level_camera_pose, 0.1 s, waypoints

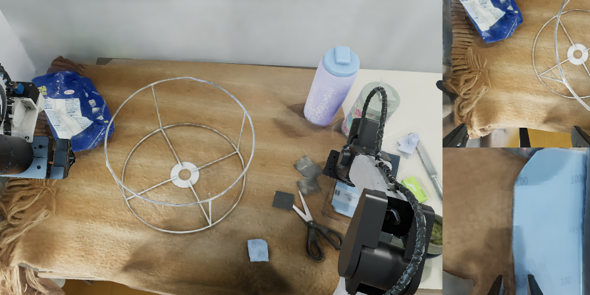R 328 851 420, 16 92 37, 91 0 -41, 22. L -298 573 306, 3 89 45, 100 -1 -5, 93. Camera 880, 2 87 50, 100 -2 0
R582713355516592537591500459022 L426643327503589545600499495093

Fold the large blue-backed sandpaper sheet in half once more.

R582715353516592535591500459017
